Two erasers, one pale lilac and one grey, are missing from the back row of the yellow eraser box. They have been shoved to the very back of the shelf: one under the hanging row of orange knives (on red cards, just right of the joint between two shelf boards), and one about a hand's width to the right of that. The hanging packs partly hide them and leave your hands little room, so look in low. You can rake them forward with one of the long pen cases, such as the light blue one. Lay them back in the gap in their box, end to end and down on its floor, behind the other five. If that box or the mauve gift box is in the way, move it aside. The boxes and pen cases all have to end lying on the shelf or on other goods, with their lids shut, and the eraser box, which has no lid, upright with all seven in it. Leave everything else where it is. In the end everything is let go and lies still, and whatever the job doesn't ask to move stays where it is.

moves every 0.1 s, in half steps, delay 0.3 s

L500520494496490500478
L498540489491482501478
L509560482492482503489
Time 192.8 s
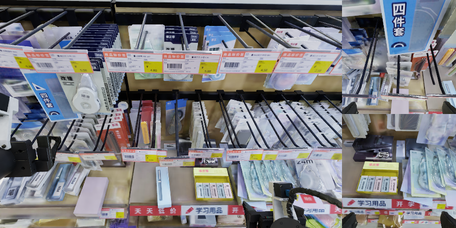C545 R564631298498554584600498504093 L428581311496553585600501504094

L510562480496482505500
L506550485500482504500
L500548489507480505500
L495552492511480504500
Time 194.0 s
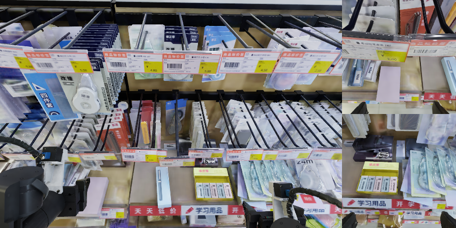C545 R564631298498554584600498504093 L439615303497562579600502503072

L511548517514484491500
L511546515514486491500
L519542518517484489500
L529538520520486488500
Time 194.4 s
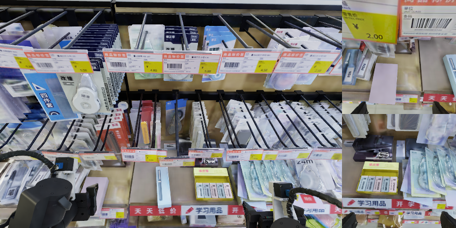C545 R564631298498554584600498504093 L443626304497562579600500503072

L531530519520488488500
L537524521521484489500
L548518525523484492500
L565520525524488494500
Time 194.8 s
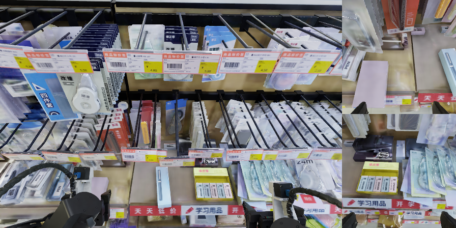C545 R564631298498554584600498504093 L449637305501560580600499499072

L547510523522486493500
L549500523524484492500
L559494525527484491500
L574500525529488496500
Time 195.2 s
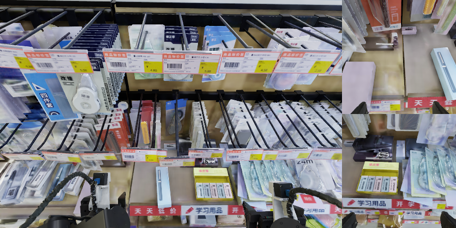C545 R564631298498554584600498504093 L459644307501556583600500499072

L578506526530486495500
L576506525533484492500
L568504524532484489500
L569506522533484487500
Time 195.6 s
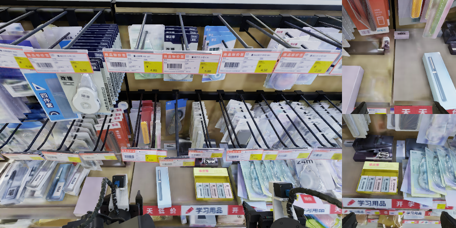C545 R564631298498554584600498504093 L470647309497550587600502502072

L571508521534486483500
L574506520534488483500
L571514515534492485500
L570520512534496485500
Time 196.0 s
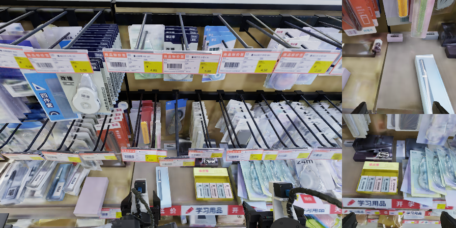C545 R564631298498554584600498504093 L480654312491542590600506508072

L567526509533498487500
L551512507528498489500
L540510507527498491500
L531508508526498493500
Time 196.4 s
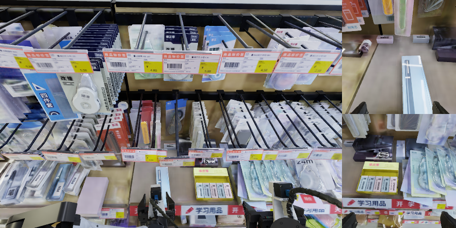C545 R564631298498554584600498504093 L491662313489532594599503511072

L525516508525500497500
L521514506522500498500
L514500503520500499500
L501500503516500504500
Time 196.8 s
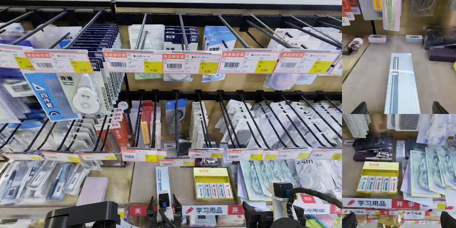C545 R564631298498554584600498504093 L496668314489524596599500511072

L490500503513500510500
L484504502514498514500
L484508502513498516500
L483508504511498515500
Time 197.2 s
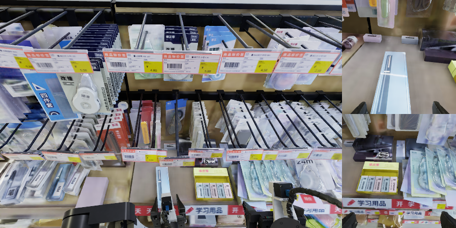C545 R564631298498554584600498504093 L499670315490520598599495511072

L481506504512498513500
L483502504512498513500
L489496502511498511500
L489492502509496510500
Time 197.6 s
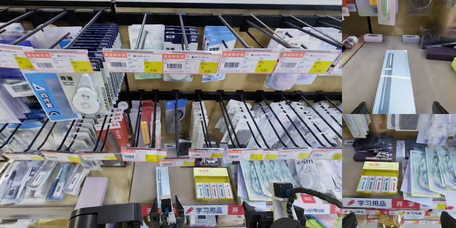C545 R564631298498554584600498504093 L498673315490517598599498510072

L489492502509496510500
L489492502509496510500
L490492503507496509500
L492490503508498507500
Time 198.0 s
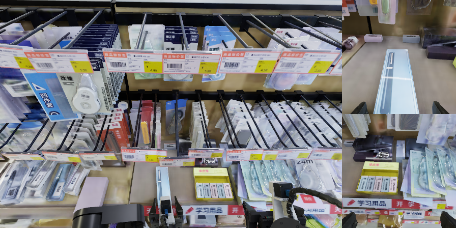C545 R564631298498554584600498504093 L497674315491516598600499510072

L493490502508498507500
L492490503508496507500
L489492502507496509500
L489492502507496509500
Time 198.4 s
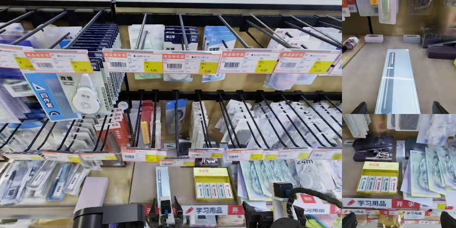C545 R564631298498554584600498504093 L497674315491516598600499510072

L490490503508496507500
L492490503508496507500
L493490502508498507500
L500494504509498505500
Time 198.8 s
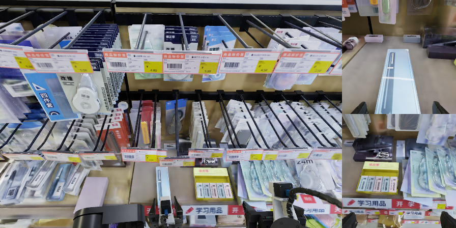C545 R564631298498554584600498504093 L497674315490516598600500510072

L506498507508498501500
L503508510507498503500
L496514509509498505500
L491514507508498507500
L489512506508498507500
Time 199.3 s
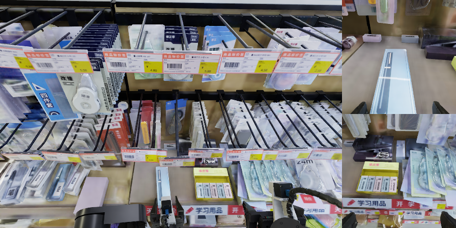C545 R564631298498554584600498504093 L499674316491516598600498509072

L489506506506496507500
L485508505505496508500
L483510504505494510500
L481510504504496512500
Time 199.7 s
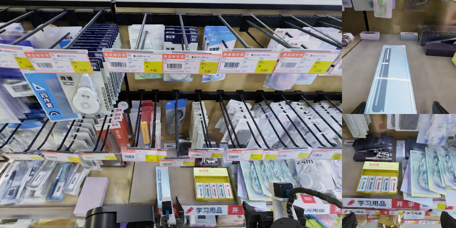C545 R564631298498554584600498504093 L499677316492515599600498508072

L481506504505496510500
L486500503505496508500
L487500501505496508500
L487500501505496510500
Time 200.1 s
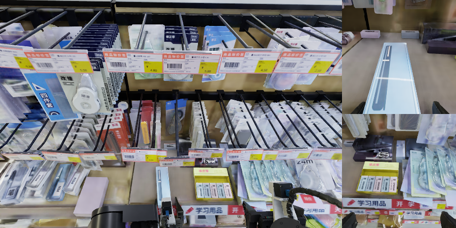C545 R564631298498554584600498504093 L498679317491515599600499509072

L487498501505496510500
L487498501505496508500
L487498501505496508500
L487498501505496508500
L487498501505496508500
L487498501505496508500
L487498501505496508500
L489498502505496508500
L490498503503496508500
L493498502
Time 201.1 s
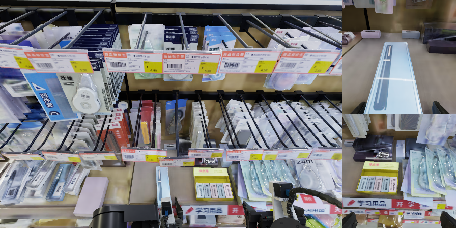C545 R564631298498554584600498504093 L498679317491514599600499509072

L496498500
hold
hold
hold
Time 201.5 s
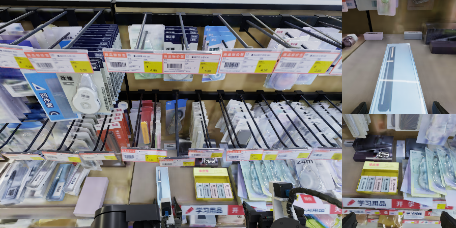C545 R564631298498554584600498504093 L497679317490513599599502510072

L502496501
L502496501
hold
hold
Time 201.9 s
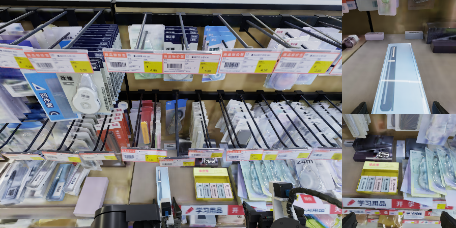C545 R564631298498554584600498504093 L496680317489512599599504510072

hold
hold
L502498501501500498460
L502498501501500498460
L502498501501500498460
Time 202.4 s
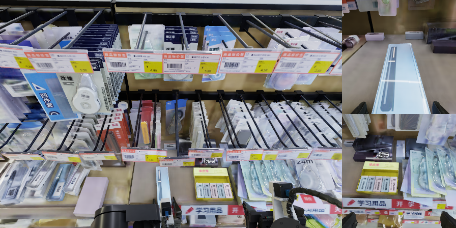C545 R564631298498554584600498504093 L496679317489512599599504511072

L502498501501500498460
L502498501501500498460
L502498501501500498460
L502490501498502506490
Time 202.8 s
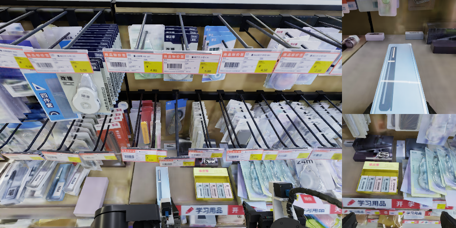C545 R564631298498554584600498504093 L496679317489512599599504511051

L500484500495502513490
L520460504490504509490
L541440510489508502490
L556434528487510495490
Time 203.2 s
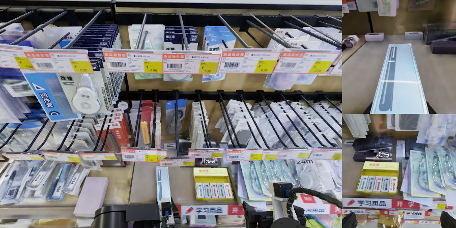C545 R564631298498554584600498504093 L496679317489512599599504511051

L552442542487510495490
L539464554487508499490
L535476554490508498490
L531482548493508497490
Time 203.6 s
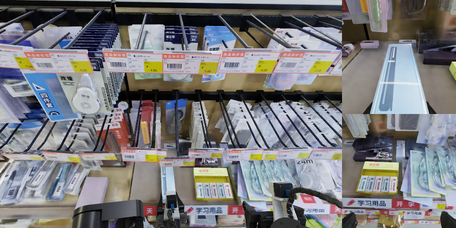C545 R564631298498554584600498504093 L501670320490515598599503510051

L529484531495508496490
L527486525496508494490
L523490524498506495490
L516494525498504495490
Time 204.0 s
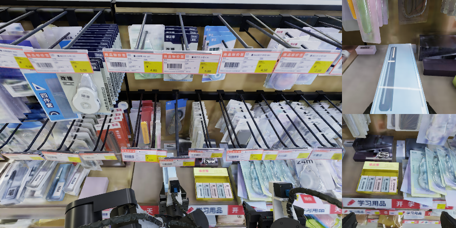C545 R564631298498554584600498504093 L502668328488519597599505511051

L517494524498502495490
L518496520498504495490
L518498520498504495490
L514500520498504495490
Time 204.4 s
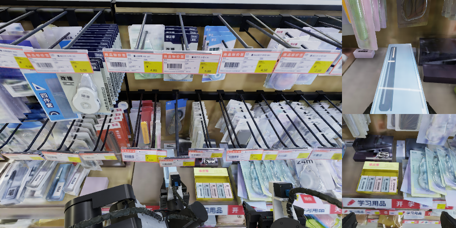C545 R564631298498554584600498504093 L503667332487520597599505512051

L515500517498504495490
L517498511498506495490
L521498506498506495490
L519498505498506495490
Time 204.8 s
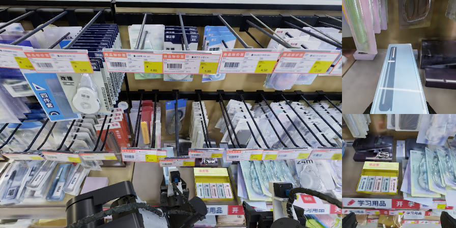C545 R564631298498554584600498504093 L502667334486520597599505513051

L519498505498506493490
L516500504498506495490
L516500502498506495490
L516500502500506496490
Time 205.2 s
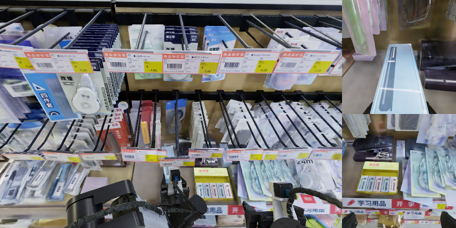C545 R564631298498554584600498504093 L503666335486520597599505514051

L516500502500506496490
L516500502500506496490
L514500501498506495490
L514500501498506495490
L514500501498506495490
L514500501498506495490
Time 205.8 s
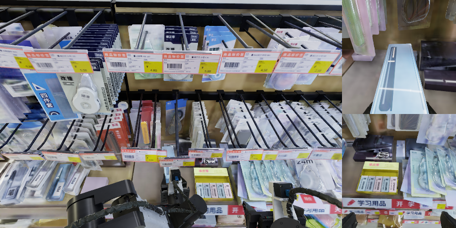C545 R564631298498554584600498504093 L503666335486520597599505513051

L514500501498506495490
L514500501498506495490
L513500501
L510498502
L508496501
L506496502
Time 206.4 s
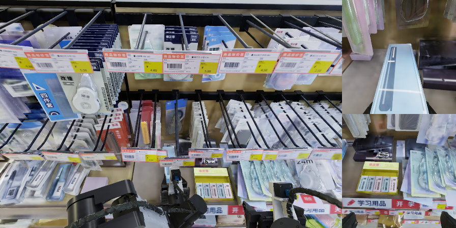C545 R564631298498554584600498504093 L504667335487521597599504512051

L506496502
L506496502
L504496501
L504496501
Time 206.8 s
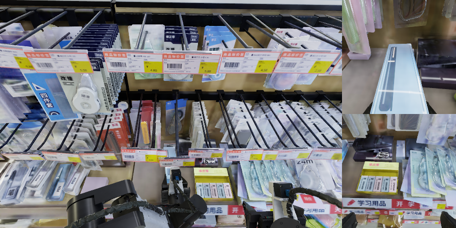C545 R564631298498554584600498504093 L504667335489522597599504511051

L504496501
L504496501
L504496501
L504496501
L504496501
L504496501
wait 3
L507494509504500500490
L510488519507502498490
L509494531506502500490
L506502541506504502490
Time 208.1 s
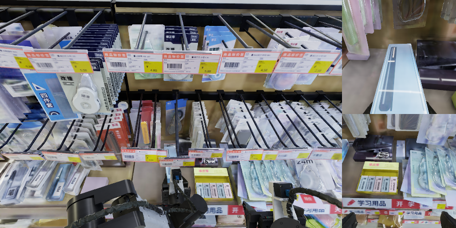C545 R564631298498554584600498504093 L505666336489521597599503511051

L503508553
L502508561501504503490
L501510565497502501490
L501512563496502500490
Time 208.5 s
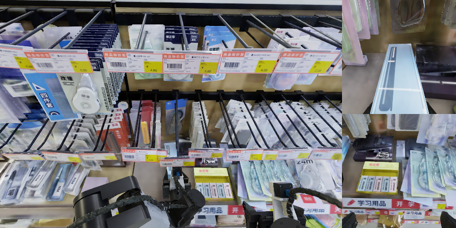C545 R564631298498554584600498504093 L505667341489519598599503511051

L500520549489502502490
L498526538484502502490
L499526519478504502490
L500528506474504501490
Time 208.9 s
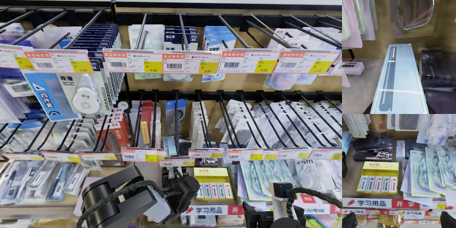C545 R564631298498554584600498504093 L503668351487520597599504513051

L499526497470504501490
L498518495468502498490
L494522493464502499490
L493528491461502500490
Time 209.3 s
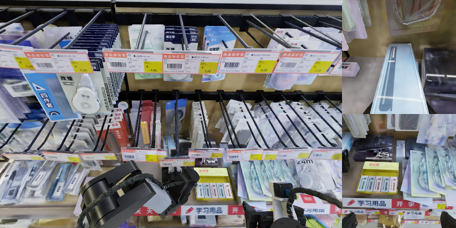C545 R564631298498554584600498504093 L503670356486527595599505513051

L489528489462502498490
L485528488462500498490
L485528473463500496490
L484530457467500498490
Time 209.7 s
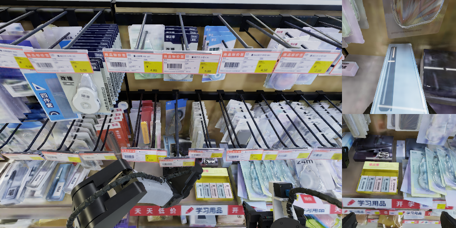C545 R564631298498554584600498504093 L504668357486536592599504514051

L488526442470502499490
L494522427476504501490
L499508437489504502490
L502496451501502503490
